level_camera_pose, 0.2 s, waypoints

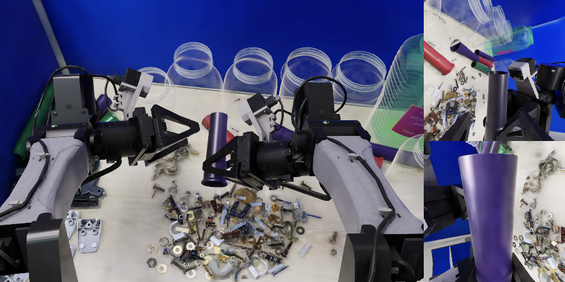R 7 646 356, -86 49 15, 51 85 13, 32. L -43 617 404, 91 30 29, 36 -91 -19, 57. Camera 811, 0 85 53, 100 0 0
R502661339414549515551585513032 L489654351591530529536409481057

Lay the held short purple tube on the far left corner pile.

R502661339414549515551585513000 L496656353591530529536409479056
